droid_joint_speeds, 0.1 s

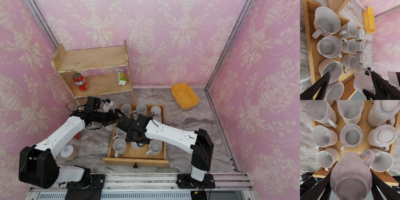R joints 65 100 90 -68 10 67, 183 14 173, 24 11 -97, -5 -99 -12, 76. L joints -13 79 58 -36 35 -29, 305 136 187, 32 -66 -68, -5 -73 69, 94. Camera -125 -55 890, 63 0 -77, 0 -100 -1

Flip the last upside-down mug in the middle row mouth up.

[-0.30, -0.52, -0.58, 0.62, -0.50, 0.05, 0.34, -0.10, -0.38, -0.39, 0.32, 0.25, -0.62, 0.00]
